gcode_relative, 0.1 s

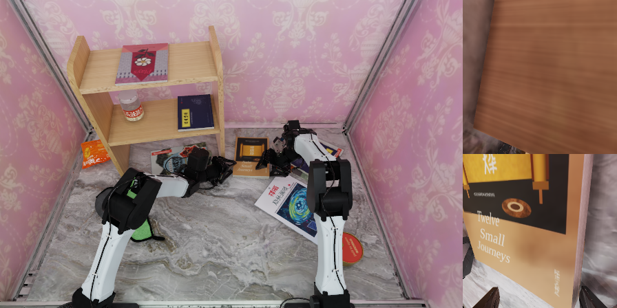R 483 -185 34, 10 53 -84, -10 -83 -54, 61. L 503 -58 28, 54 -74 -42, 25 -33 91, 44. Camera -121 -53 877, 63 0 -78, 0 -100 0

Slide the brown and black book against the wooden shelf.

T1 G91 G1 X0.2 Y2.1 Z0.4 A0.5 B0.0 C0.3 S60.8
T2 G91 G1 X-1.2 Y-3.3 Z0.9 A-0.3 B0.1 C-0.3 S44.3
